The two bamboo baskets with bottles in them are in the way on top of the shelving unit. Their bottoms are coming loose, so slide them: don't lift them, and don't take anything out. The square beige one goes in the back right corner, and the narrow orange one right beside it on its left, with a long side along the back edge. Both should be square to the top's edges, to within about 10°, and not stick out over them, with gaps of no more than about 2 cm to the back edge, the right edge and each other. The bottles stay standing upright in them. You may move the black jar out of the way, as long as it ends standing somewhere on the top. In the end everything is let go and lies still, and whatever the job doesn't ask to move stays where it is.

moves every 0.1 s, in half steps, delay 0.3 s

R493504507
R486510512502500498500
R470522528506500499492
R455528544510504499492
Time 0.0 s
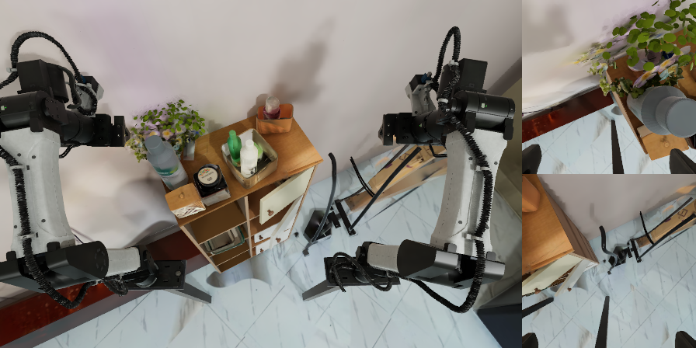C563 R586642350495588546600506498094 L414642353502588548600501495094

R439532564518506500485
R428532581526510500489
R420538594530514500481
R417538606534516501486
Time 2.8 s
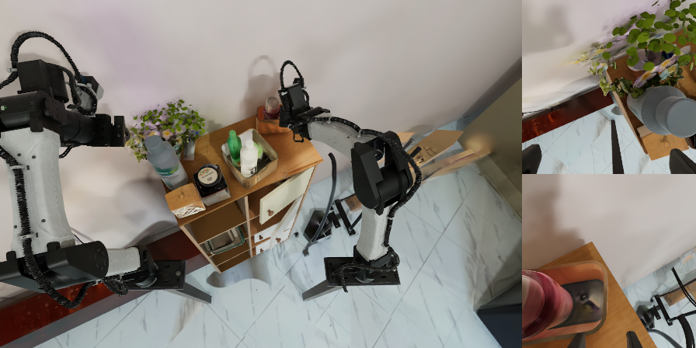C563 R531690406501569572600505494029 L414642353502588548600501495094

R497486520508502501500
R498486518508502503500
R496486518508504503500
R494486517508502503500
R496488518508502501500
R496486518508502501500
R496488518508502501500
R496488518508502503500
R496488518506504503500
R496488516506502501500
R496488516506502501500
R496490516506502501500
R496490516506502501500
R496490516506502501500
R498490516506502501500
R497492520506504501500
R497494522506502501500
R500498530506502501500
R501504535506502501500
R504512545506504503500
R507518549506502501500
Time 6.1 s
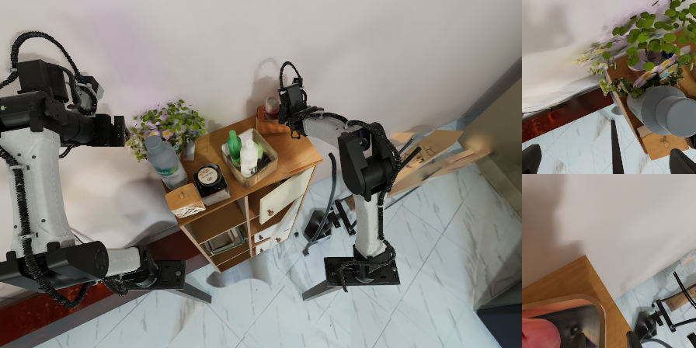C563 R532699416503568573599505491029 L414642353502588548600501495094

R499500510
R499500510
R499500510
R499500510
R499500510
R499500510
R499500508
R497500506
R497498506
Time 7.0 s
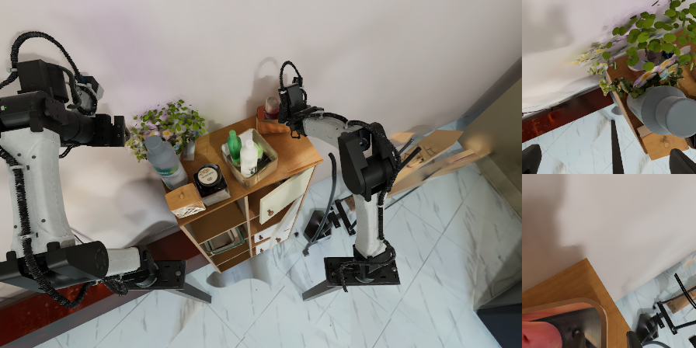C563 R532698417503567574599505491029 L414642353502588548600501495094

R497496504
R497496504
R497496504
R497496504
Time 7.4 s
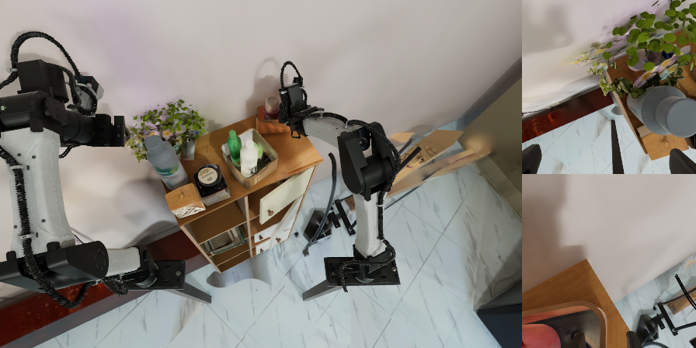C563 R532699417503567574599505491029 L414642353502588548600501495094

R497496504
R497496504
R498498502
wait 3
R500500500500500500491
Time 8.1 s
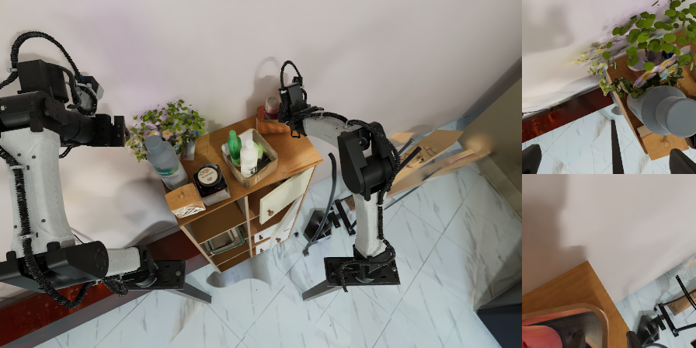C563 R532698418502567574599506492029 L414642353502588548600501495094

R500500500500500500491
R500500500500500500484
R500500500500500500486
R500500500500500500489
R500500500500498500495
hold
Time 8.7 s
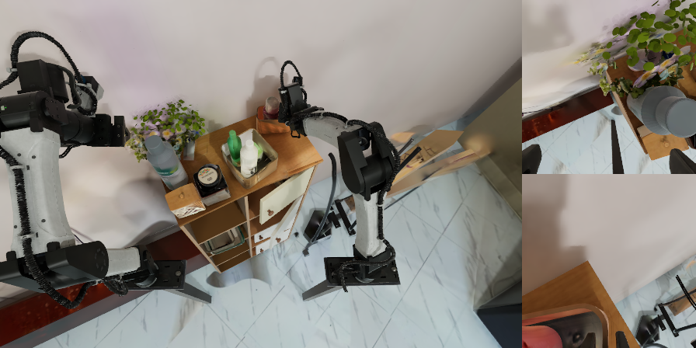C563 R531698418502567574599506492010 L414642353502588548600501495094

hold
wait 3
R500500500
R498500500
R494498503500496500498
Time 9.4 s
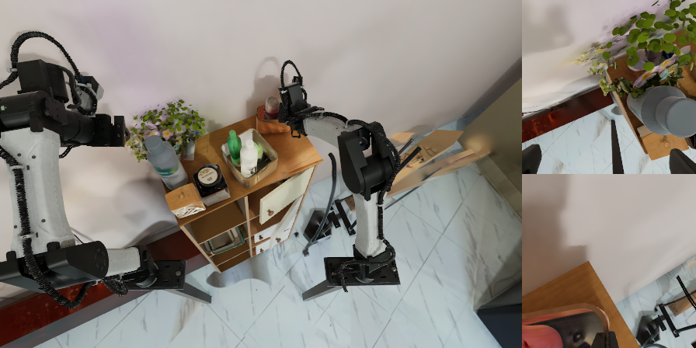C563 R531698418502567574600506493003 L414642353502588548600501495094

R489498505500494500498
R481498507500490500498
R474498511500488500498
R464498511500484500498
R460498513500482500498
R454498512498478500498
R448498511498474500498
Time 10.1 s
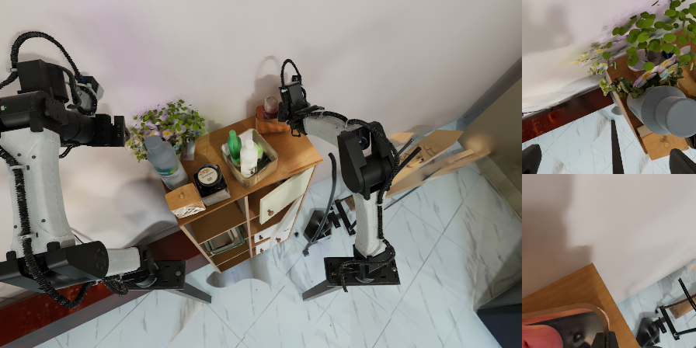C563 R530698419499567574600506496003 L414642353502588548600501495094

R441498504498474500498
R434500497498472500498
R427500490498474500498
R417500484498474500498
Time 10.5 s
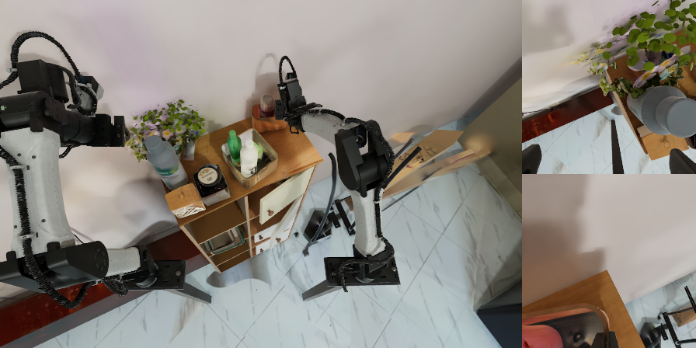C563 R526698422493567574600505504003 L414642353502588548600501495094

R412500478498476502498
R411502473498478502498
R415502472498480502498
R421502471498484502498
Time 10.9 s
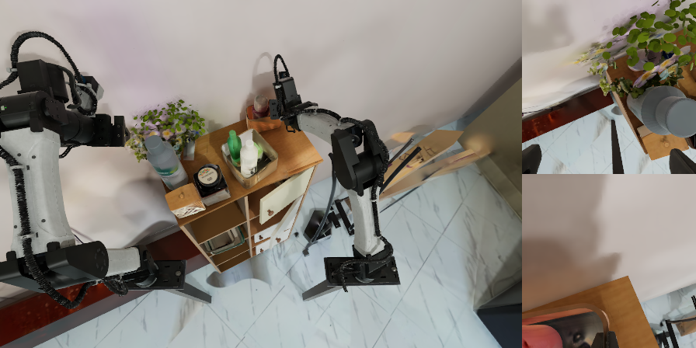C563 R519698423487566574599505514003 L414642353502588548600501495094

R427502472496486501498
R431502472496488501498
R437500473496488501498
R439502473496490501498
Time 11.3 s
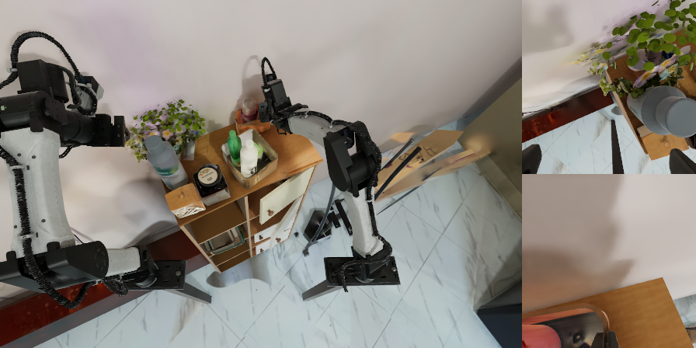C563 R509698420480566573597505522003 L414642353502588548600501495094

R445502474496492499498
R447502474496492499498
R453502475496494499498
R459502478
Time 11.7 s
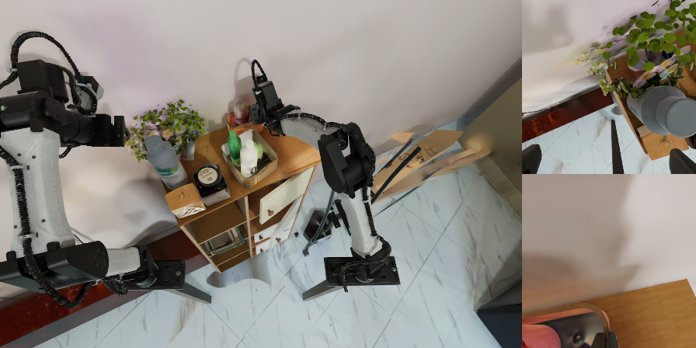C563 R501698418477566572596505526003 L414642353502588548600501495094

R464502481
R468502483
R472502484
R476502485
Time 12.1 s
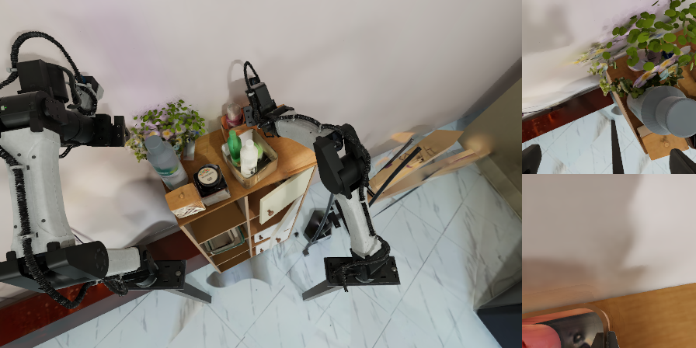C563 R496698416475566571596505529003 L414642353502588548600501495094

R480502487
R482502487
R484502488
R484502488
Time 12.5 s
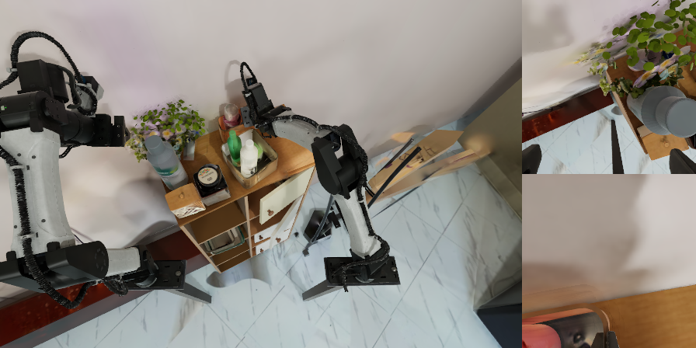C563 R494698416475567570595506529003 L414642353502588548600501495094

R484502488
R484502488
R484502488
R484502488
R484502488
R484502488
R484502488
R484502488
R486502488
R491502491
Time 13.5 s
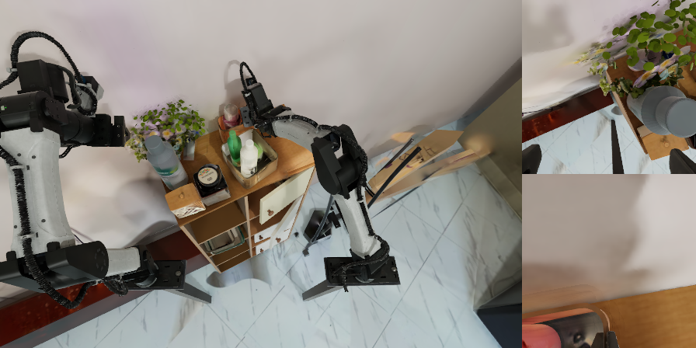C563 R494698416475567570595505529003 L414642353502588548600501495094

R497502495
hold
hold
R502502498
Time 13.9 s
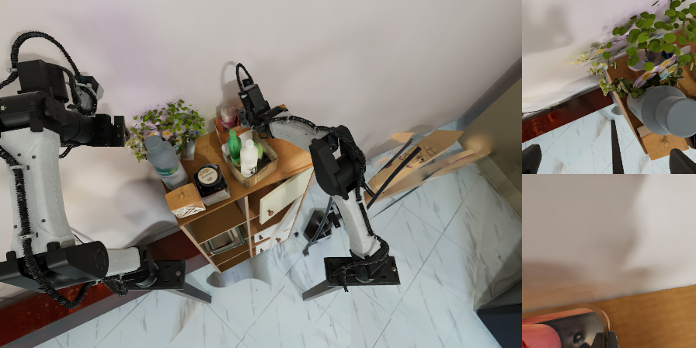C563 R492698414474567570595505530003 L414642353502588548600501495094

R502502498
hold
R502502498
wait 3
R500502500500500500514
R500502500500500500511
R500502500500500500522
R500502502500500500513
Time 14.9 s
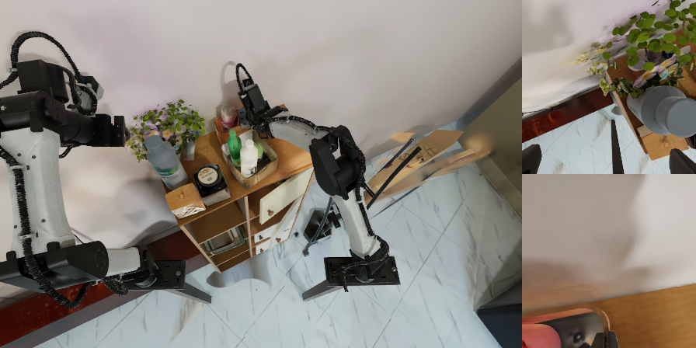C563 R492698414475567570595506529004 L414642353502588548600501495094

R502500502500500500507
R504500503
hold
hold
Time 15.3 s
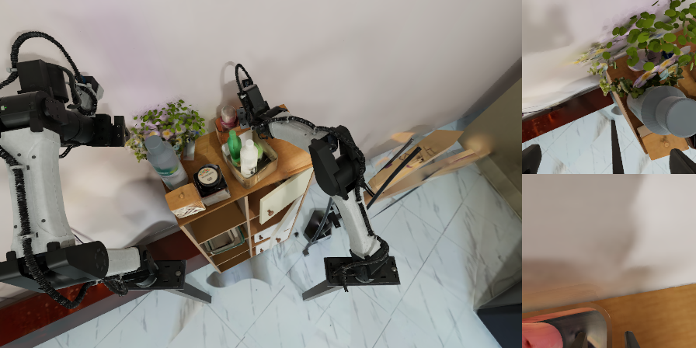C563 R491698414474567569595506530026 L414642353502588548600501495094

R504492503
R504486501
R505468493
R508450485
R516436460500492502500
R523422439500484502500
R532422416496474501500
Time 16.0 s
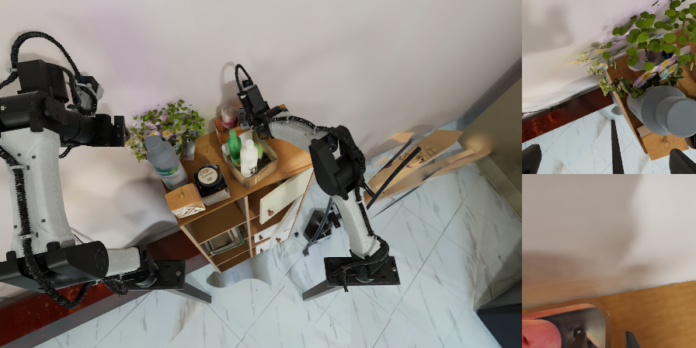C563 R492699413475569568595505530026 L414642353502588548600501495094

R535430410494466499500
R535454410492460497500
R539478410491458495500
R542492419491464495500
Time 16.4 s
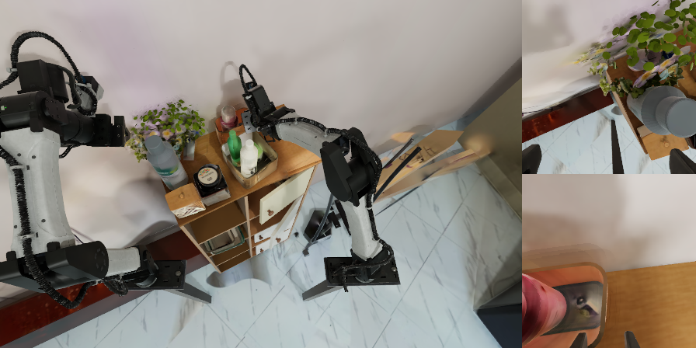C563 R495693404472571564593505535026 L414642353502588548600501495094

R544496429493468495500
R538490443496476497500
R531488452500482500500
R525486463502488500500
